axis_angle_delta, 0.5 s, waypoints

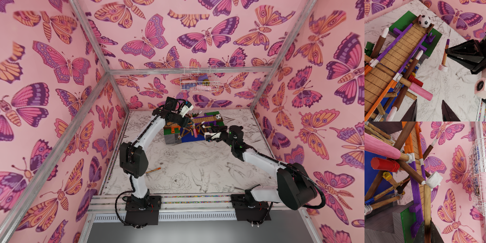R 386 -123 206, 83 49 -27, 34 -5 94, 7. L 389 20 258, 20 -77 -60, -80 -49 36, 29. Camera -121 73 886, 64 0 -77, -2 -100 -1

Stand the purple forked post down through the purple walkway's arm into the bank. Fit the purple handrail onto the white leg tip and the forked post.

right position: 4.1 -3.1 1.5; rotation: -0.23 -0.93 -0.27 18.8; gripper: 0.0
left rotation: -0.65 -0.42 -0.63 0.1; gripper: 3.0
